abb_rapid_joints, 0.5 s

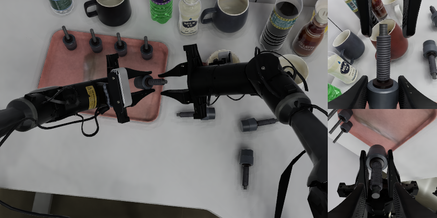R joints 21 108 -74 64 50 42, 352 7 183, 10 80 -59, -83 -25 -49, 29. L joints -18 103 -46 60 -41 0, 369 52 139, 48 -77 -41, -83 -25 -50, 32. Camera 21 -26 950, 34 4 -94, 12 -99 0
T_ROB_R: MoveAbsJ [21.1,108.0,-74.0,64.2,49.8,41.7], vmax, fine, tool0;
T_ROB_R: g_MoveTo 28.9;
T_ROB_L: MoveAbsJ [-17.9,103.1,-45.9,60.0,-41.0,-0.1], vmax, fine, tool0;
T_ROB_L: g_MoveTo 31.8;

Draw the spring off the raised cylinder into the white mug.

T_ROB_R: MoveAbsJ [23.1,110.6,-75.6,65.7,47.6,40.5], vmax, fine, tool0;
T_ROB_R: g_MoveTo 0.0;
T_ROB_L: MoveAbsJ [-17.8,102.9,-45.8,59.9,-41.0,0.1], vmax, fine, tool0;
T_ROB_L: g_MoveTo 18.4;
